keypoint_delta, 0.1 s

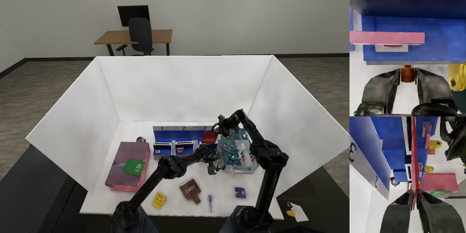R 217 764 586, -64 77 0, -2 -2 -100, 3. L 203 974 503, 8 96 26, 100 -9 4, 22. Camera 1010, -2 72 69, 100 3 0

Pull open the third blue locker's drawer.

R489490495501500505499500514 L492500500483502498518498501
